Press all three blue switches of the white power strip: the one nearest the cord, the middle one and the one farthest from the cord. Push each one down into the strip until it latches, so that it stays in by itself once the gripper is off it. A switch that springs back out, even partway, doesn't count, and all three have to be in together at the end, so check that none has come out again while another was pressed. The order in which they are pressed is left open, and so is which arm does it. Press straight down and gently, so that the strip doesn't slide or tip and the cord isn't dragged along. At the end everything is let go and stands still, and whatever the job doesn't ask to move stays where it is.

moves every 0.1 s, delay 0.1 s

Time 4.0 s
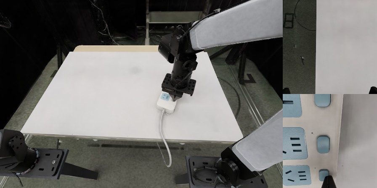C554 R533612319501600497591498459000 L404543334507587549600496493094

R499510503
R500516501
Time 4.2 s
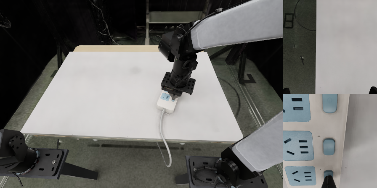C554 R533612319500600499591500459000 L404543334507587549600496493094

R500518500
R501523499
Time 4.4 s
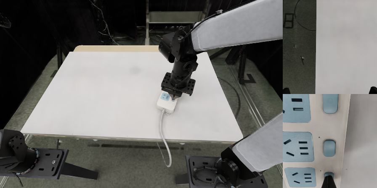C554 R533612319499600500591501459000 L404543334507587549600496493094

R501528499
R501504499
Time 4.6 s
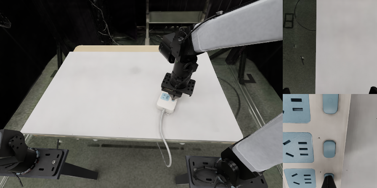C554 R533613319499600501591501459000 L404543334506587549600496493094

R501481499
R507483512
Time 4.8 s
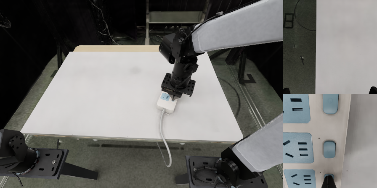C554 R533612320499600501591501459000 L404543334506587549600496493094

R514486526
R518495532
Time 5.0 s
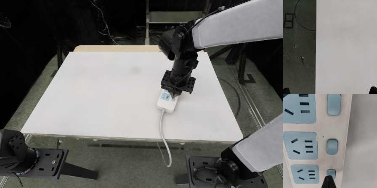C554 R532608324498600503591503459000 L404543334506587549600496493094

R517506520496499498500
R509511506496497498500
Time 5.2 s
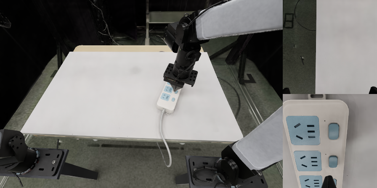C554 R536609329498600502590502456000 L404543334506587549600496493094

R503507500497497499500
R502505500498497499500
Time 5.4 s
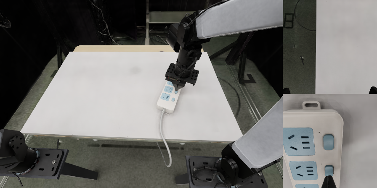C554 R537610329499600501590502457000 L404543334506587549600496493094

R502505499498498499500
R502505499497498499500
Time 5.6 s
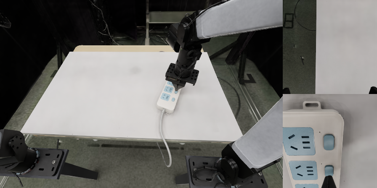C554 R537610329499600501591502458000 L404543334506587549600496493094

R502511498497498499500
R502518498497498499500
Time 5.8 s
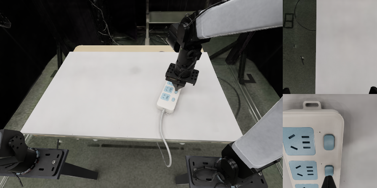C554 R537610329499600501591501458000 L404543334506587549600496493094

R502522499
R502523499
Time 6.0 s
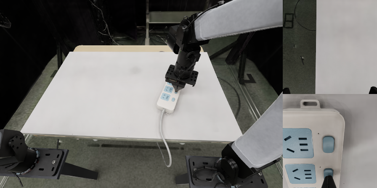C554 R537612328499600499591500459000 L404543334506587549600496493094

R501524500
R501529500
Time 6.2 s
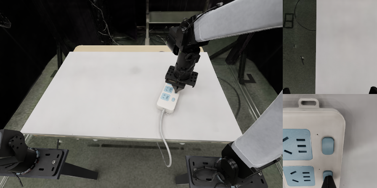C554 R537613328499600500591501459000 L404543334506587549600496493094

R501505500
R501481500
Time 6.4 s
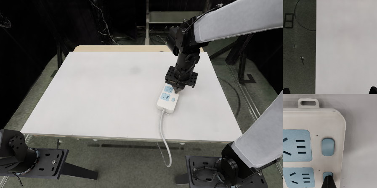C554 R537613328499600500591501459000 L404543334506587549600496493094

R508483513
R514486528
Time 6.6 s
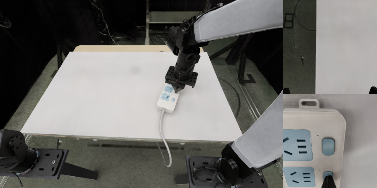C554 R536610329499600500591501459000 L404543334506587549600496493094

R518495534
R516506520497499499500
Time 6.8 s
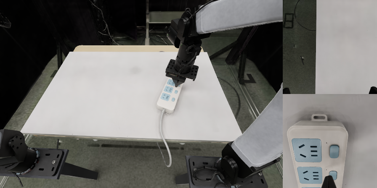C554 R539608336498600502591502458000 L404543334506587549600496493094

R508510506497498499500
R503506499498498499500
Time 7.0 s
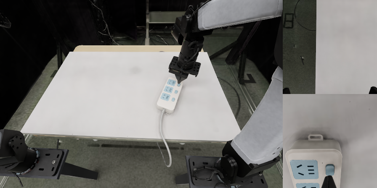C554 R541610338499600501591502458000 L404543334506587549600496493094

R501505499
R501505498
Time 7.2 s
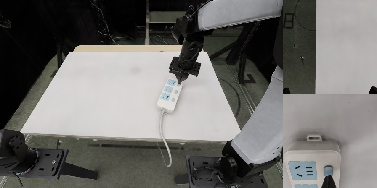C554 R541610338499600501591502458000 L404543334506587549600496493094

R501505498
R501511498
R502518497497499499500
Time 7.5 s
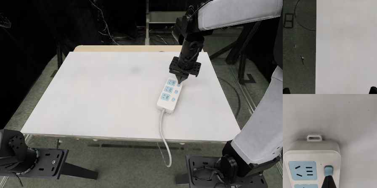C554 R541610338499600501591501458000 L404543334506587549600496493094

R502523497
R501523499
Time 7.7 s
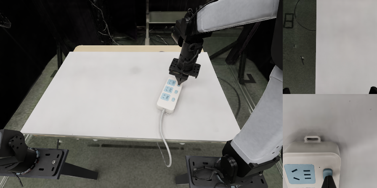C554 R541612338499600499591501459000 L404543334506587549600496493094

R501526500
R501531500
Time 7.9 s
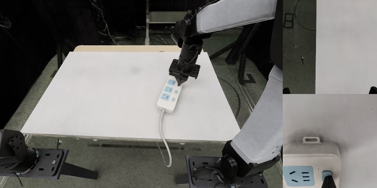C554 R541613338499600500591501459000 L404543334506587549600496493094

R501506500
R501482501
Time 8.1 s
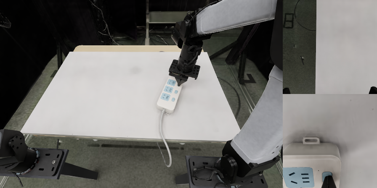C554 R541613338499600500591501459000 L404543334506587549600496493094

R502461496498499499540
R503441492499499499540
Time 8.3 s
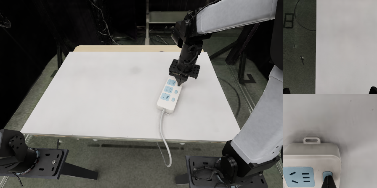C554 R541610338499600500591501459014 L404543334506587549600496493094

R504440488499499500540
R505444483499500499540
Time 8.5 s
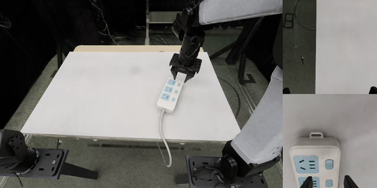C554 R541601338499600501591501459046 L404543334506587549600496493094

R505464485498500499540
R504481487497500499530
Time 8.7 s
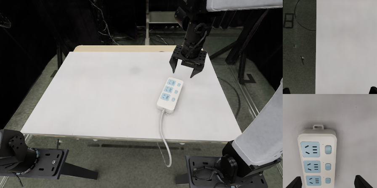C554 R542595337499600501591502459081 L404543334506587549600496493094

R503490491497500499514
R502492496499500499506
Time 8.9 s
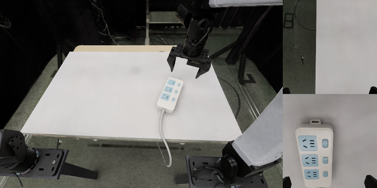C554 R542594335499600499591500459094 L404543334506587549600496493094

R501492498
R501492500
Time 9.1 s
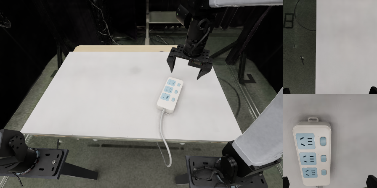C554 R542594335500600498591500459094 L404543334506587549600496493094

R501492501
R500493501
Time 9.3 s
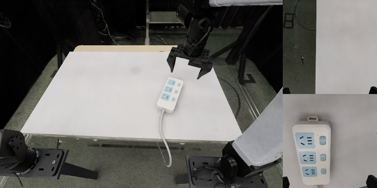C554 R542593335500600498591500459094 L404543334506587549600496493094

R501495500
R501497500
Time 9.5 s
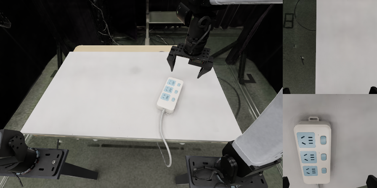C554 R542593335499600498591500459094 L404543334506587549600496493094

hold
hold
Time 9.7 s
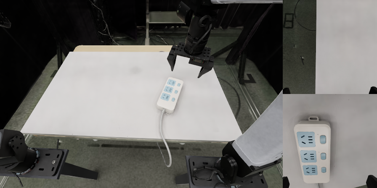C554 R542592335500600499591500459094 L404543334506587549600496493094

hold
hold
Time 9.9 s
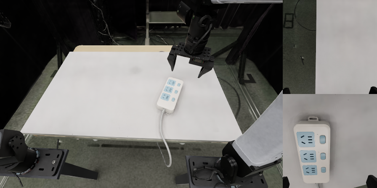C554 R542592335500600499591500459094 L404543334506587549600496493094

hold
hold
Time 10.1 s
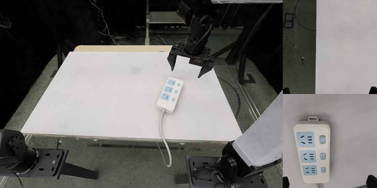C554 R542592335500600499591500459094 L404543334506587549600496493094

hold
hold
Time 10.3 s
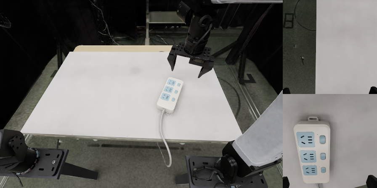C554 R542592335500600499591500459094 L404543334506587549600496493094

hold
hold
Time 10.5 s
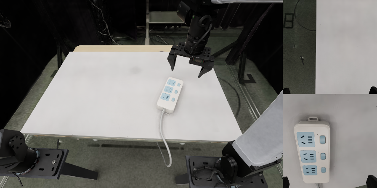C554 R542592335500600499591500459094 L404543334506587549600496493094

hold
hold
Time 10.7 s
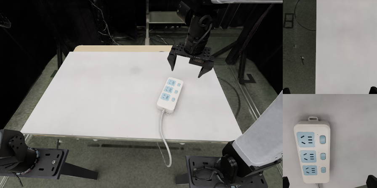C554 R542592335500600499591500459094 L404543334506587549600496493094

hold
hold
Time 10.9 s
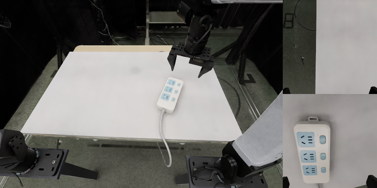C554 R542592335500600499591500459094 L404543334506587549600496493094

done
